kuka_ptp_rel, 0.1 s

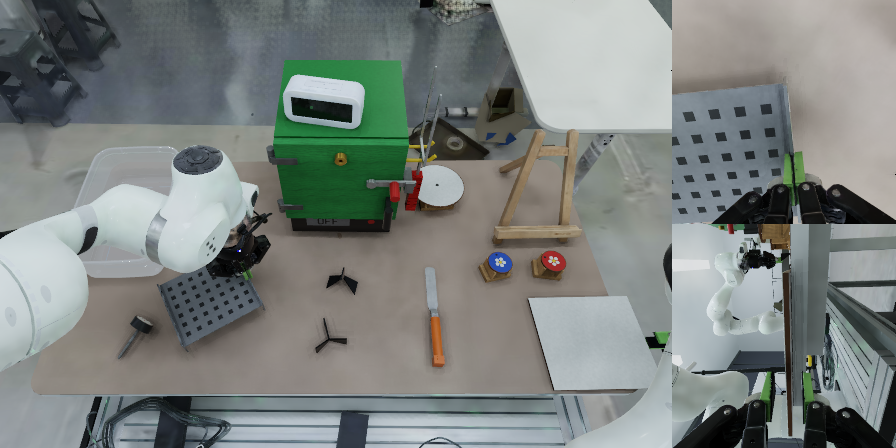R joints -24 61 -44 -94 48 41 -93, 296 -645 2, -2 100 1, -1 1 -100, 28. L joints -3 -12 -23 -140 -6 130 -55, 408 197 75, 0 0 -100, 52 -85 0, 3. Camera 1 -1 867, 56 1 -83, 1 -100 -1

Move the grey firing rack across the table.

R: GRIP(27.9)
L: PTP_REL {A1 -0.01, A2 -0.19, A3 -0.32, A4 -0.21, A5 -0.35, A6 0.09, A7 -3.79}
L: GRIP(0.0)
